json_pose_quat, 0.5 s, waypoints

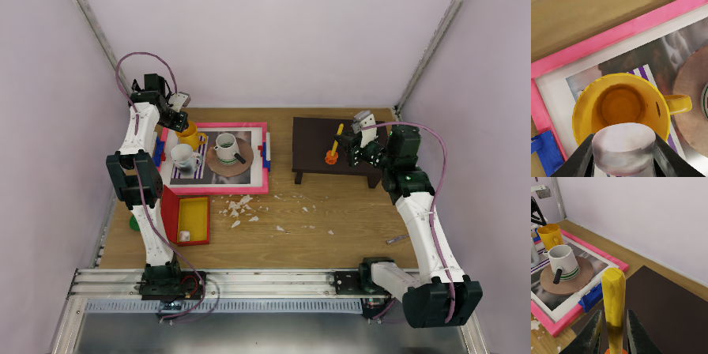R 330 -193 323, 75 59 -30, 62 -78 0, 10. L 515 315 159, 44 -17 -88, -36 -93 0, 28. Camera -173 16 950, 51 0 -86, 0 -100 0
{"right": {"position": [0.330, -0.193, 0.323], "rotation": [0.194, -0.760, -0.268, -0.559], "gripper": 0.010}, "left": {"position": [0.515, 0.315, 0.159], "rotation": [0.043, 0.953, -0.180, 0.238], "gripper": 0.028}}

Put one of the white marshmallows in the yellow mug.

{"right": {"rotation": [0.193, -0.760, -0.269, -0.559], "gripper": 0.000}, "left": {"position": [0.535, 0.311, 0.116], "rotation": [0.043, 0.953, -0.180, 0.239], "gripper": 0.018}}
